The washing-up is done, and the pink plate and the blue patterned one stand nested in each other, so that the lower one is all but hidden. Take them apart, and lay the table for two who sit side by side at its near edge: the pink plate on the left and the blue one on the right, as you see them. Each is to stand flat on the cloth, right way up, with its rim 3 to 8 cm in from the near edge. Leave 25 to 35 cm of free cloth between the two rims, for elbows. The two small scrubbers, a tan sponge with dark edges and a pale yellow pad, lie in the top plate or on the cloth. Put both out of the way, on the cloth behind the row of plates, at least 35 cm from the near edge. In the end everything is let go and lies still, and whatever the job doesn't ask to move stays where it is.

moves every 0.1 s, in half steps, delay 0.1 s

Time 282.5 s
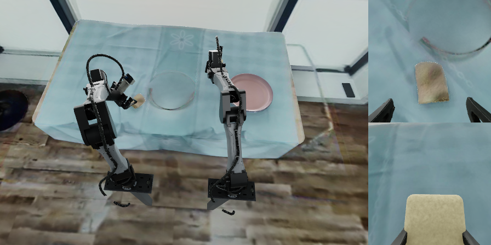C562 R545735463520561577597500475054 L432725403547576545568501427092

R479554507496492502500
R479554507496492502500
R481554507496492502500
R480554506496492502500
R479554507496492502500
R480554506496492502500
R480554506496492500500
R480554506496492500500
R480554506496492500500
R480554506496492500500
R480554506496492500500
R482550505496492500500
R486532503496494502500
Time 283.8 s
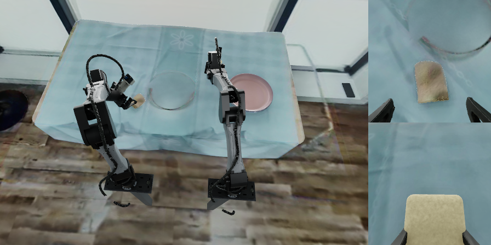C562 R544739464519561577597500476054 L432725403547576545568500427092

R491508505
R497488506
R497486506
R498490505
R498490505
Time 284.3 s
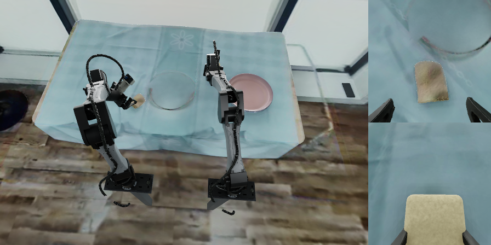C562 R543742464518563576597499477054 L432725403547576545568500427092

R498490505
R497492504
R497492504
R499494503
R499498503 L505508504
R497502504 L508516507500496500500
R497506504 L517538516500492500495
R499512503 L526554527500488500495
R498514501501498502532 L528564533501486502495
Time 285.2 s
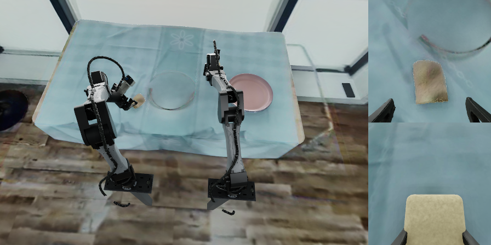C562 R543742464518562576597500477054 L433728403547576545569499428089

R498512501500498500532 L523572540501486502500
R499508498500498500519 L511572535499486503500
R501506497 L503566532500488504500
R500500496 L500558527503492505500
R500492496 L501554524503494505500
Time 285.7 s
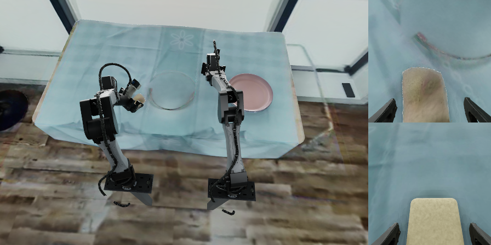C562 R543741465517561577598500478085 L438739406547575546572498431086

R499474489 L501546520503494505500
R498456483 L499540516500496504500
R499430469496500502495 L498528514500496504500
R499402455497500504495 L498522513
R498390458 L498520510498496505500
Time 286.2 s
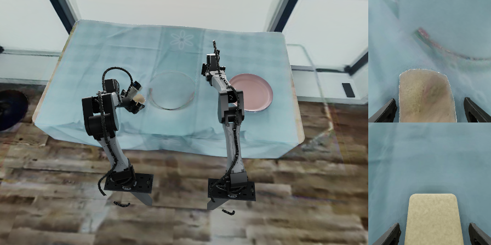C562 R543742463518564575598499478083 L439743408546575548573499432086

R514384454501502511492 L497520508497496504495
R530398446498504517495 L499520507497496504495
R539428437492504520494 L499520507497496504492
R554446431488506524492 L498520505497496504492
R569454430487510527495 L500522504496498505492
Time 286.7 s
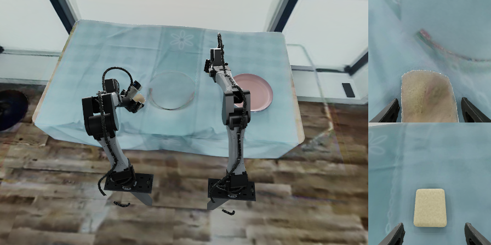C562 R544726455514565575598504479072 L438743408546574549573500432078

R576456424484510531494 L500522504496498505492
R553460441490508523495 L500522504496498505492
R546456440489506526492 L500522504496498505492
R545458434490506528493 L500522504496498505492
R554460422484506531495 L500522504496498505492
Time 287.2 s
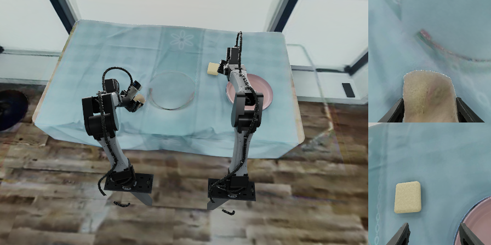C562 R557722446509572569595515472060 L438743408545574549573500432065

R543462435488506524500 L500520504496498505492
R550462436489506526500 L499520503495496503492
R549470429487506527500 L498520501495496503495
R552474419484506531500 L498520501495498503495
R558478411485506532500 L497520499495498503506
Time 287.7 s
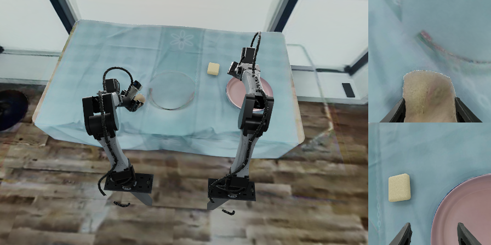C562 R568719437501578563591525467057 L439743409545574550573500432062

R562480411485508532500 L497520499495498503500
R559486410485506532500 L497520499495498503500
R530486432489502526500 L497520499495498503500
R527488430489502526500 L497520499495498503500
R531488425487502527500 L497520499495498503500
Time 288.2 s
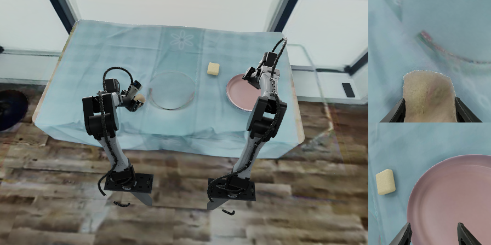C562 R582719426493582557583536458057 L439743409545574550574500432063

R541488418486502530500 L497520499496498505500
R532484431490502523500 L496520497496498505500
R536482431491502523500 L495520496494498505500
R535480432491500525500 L495520496493498504500
R541482427490500528500 L495520496493498504500
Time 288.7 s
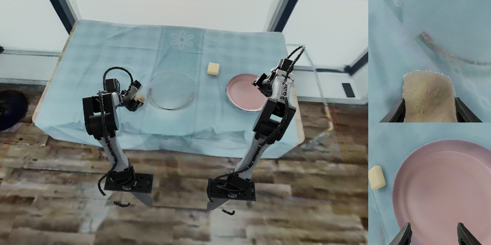C562 R592722415484585551575543451057 L439743409545574550574501432063

R530480441491498523500 L495520496493498504500
R534494439488500524495 L496520493493498504500
R531510434483500529495 L495520494494498505500
R535520425482500534500 L495520494493498504500
R520516435484500531500 L496520493493498504500
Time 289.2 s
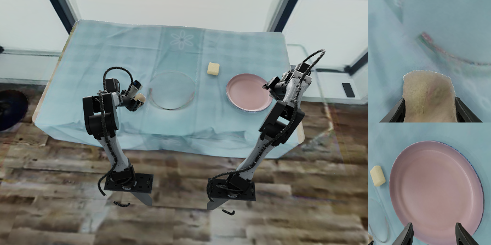C562 R602719407477584549569549447052 L439743409546574550574501432063

R524524433484500531500 L496520493493498504500
R521528437485500532500 L496520493493498504500
R506546456488498529500 L496520493493498504500
R491558469490498523500 L495520494494498505500
R480554479492498520500 L495520494494498505500
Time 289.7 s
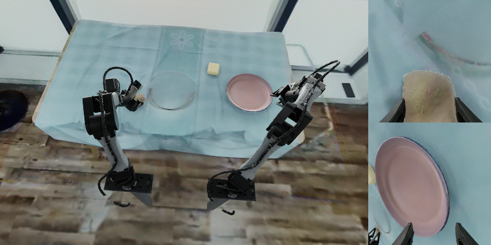C562 R612725399469584544562553442052 L439743409546574550574501432063

R475548486495498516500 L496520493493498504500
R475542495498498513500 L496520493493498504500
R475538495498498513500 L496520493493498504500
R475534495498498513500 L496520493493498504500
R475530495498500513500 L495520494494498505500
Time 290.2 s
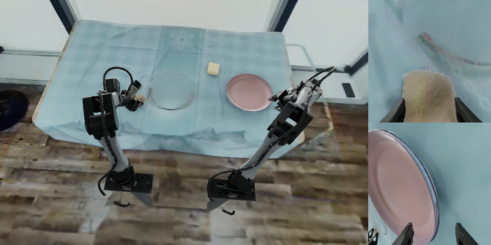C562 R612733398466584542561554441052 L439743409546574550574501432063

R474528493498500513500 L495520494494498505500
R475528491496500513500 L496520493493498504500
R474526493496500513500 L496520493493498504500
R475526491496500513500 L496520493493498504500
R474522489494502514500 L496520493493498504500
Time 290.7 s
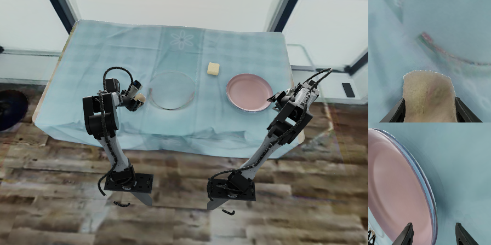C562 R611736399467584543561554442052 L439743409546574550574501432063

R475516486494502514500 L496520493493498504500
R476512488494502514500 L496520493493498504500
R476512485494502514500 L495520494494498505500
R476512483494502514500 L495520494494498505500
R476512483494502514500 L496520493494498505500
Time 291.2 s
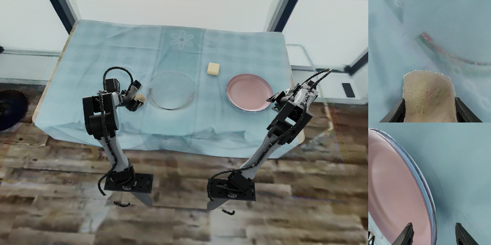C562 R611737400467584544561554443052 L439743409546574550574501432063

R474512484492500515500 L496520493493498504500
R476508483494500514500 L496520493493498504500
R476508485494500514500 L496520493493498504500
R476506485494500514500 L496520493493498504500
R476506485494500514500 L496520493493498504500
R476506485494500514500 L496520493494498505500
R476506485494500514500 L496520493494498505500
R476506485494500514500 L495520494494498505500
R479506486495500512500 L496520493493498504500
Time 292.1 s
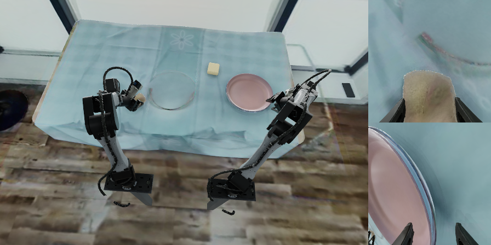C562 R610738399466583543561555442052 L439743409546574550574501432063

R483506489496502509500 L496520493493498504500
R489506492497502506500 L496520493493498504500
R492504493 L496520493493498504500
R495500496 L496520493494498505500
R495500496 L496520493494498505500
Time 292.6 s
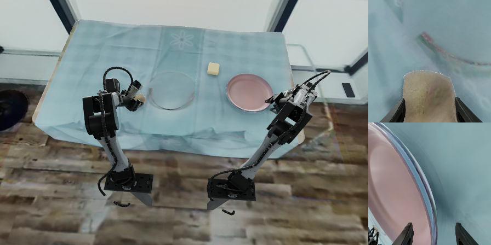C562 R609738398463583542558556441052 L439743409546574550574501432063

R495500496 L496520493494498505500
R495500496 L496520493493498504500
R495500496 L496520493493498504500
R495502496 L496520493493498504500
R495500496 L496520493493498504500
R494502497498500501493 L496520493494498505500
R494504497498500501493 L496520493494498505500
R492506497498500501491 L495520494494498505500
R490508498498500501494 L496520493493498504500
R490508498 L496520493493498504500
R491506500 L496520493493498504500
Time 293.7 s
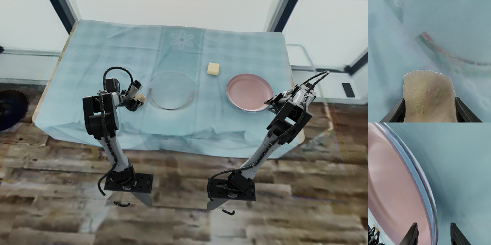C562 R607739398462583541558556441041 L439743409546574550574501432063

R496502500 L496520493493498504500
L495520494494498505500
R501496502502502499460 L496520493493498504500
R501496502501502497460 L496520493493498504500
R501496502502500499483 L495520494493498504500
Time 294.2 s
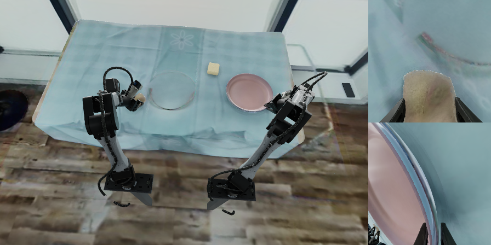C562 R606740398461582541557557440014 L439743409546574550574501432063

R504500498502498495492 L495520494494498505500
R505498497501498493492 L496520493494498505500
R505500497501498493492 L496520493493498504500
R506498499503498492492 L496520493493498504500
R506498499503496492492 L496520493493498504500
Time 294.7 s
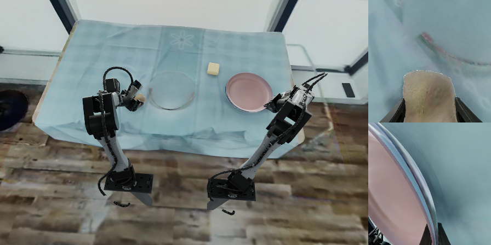C562 R606740398460582541555558439009 L439743409546574550574501432063

R506498499503496492492 L496520493493498504500
R508496498502496490492 L495520494494498505500
R509496500502496490492 L496520493493498504500
R508496498502496490492 L496520493493498504500
R509496500502496490492 L496520493493498504500
R509496500502496490492 L496520493493498504500
R508496498502496490492 L495520494494498505500
R508496498502496490492 L496520493493498504500
R508496498502496490492 L495520494493498504500
R509498500502496490492 L495520494493498504500
R509496500502496490492 L496520493493498504500
R508496498502496490492 L496520493493498504500
R508496498502496490492 L496520493493498504500
R508498498502496490492 L496520493493498504500
R508498498502496490492 L496520493493498504500
R508498498502496490492 L495520494494498505500
R508498498502496490492 L495520494494498505500
R508496498502496490492 L495520494494498505500
R508496498503496492492 L496520493493498504500
R506496499503496492492 L496520493493498504500
R506496499503496492492 L496520493493498504500
R506496499503496492492 L496520493493498504500
R507496501503496492492 L496520493493498504500
R507496501503496492492 L496520493493498504500
R506496499501498493492 L495520494493498504500
R506496499501498493492 L496520493494498505500
R506496499501498493492 L496520493494498505500
R506492499502498495492 L496510497493498504500
R504486500502498495492 L497500499493498504500
R502474499504498495492 L499474507493498504500
R499462498505498497492 L501448515495498503500
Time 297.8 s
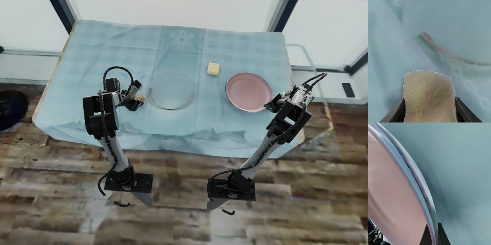C562 R605740398459581542555558440009 L439743409545575549574500432063

R494448497506498499492 L504424529
R488432495510498502492 L506406537501496502500
R477426487510498502492 L511414555504486498500
R464422483512498505492 L513428568505478497500
R467428488513500507493 L510448554505480497500
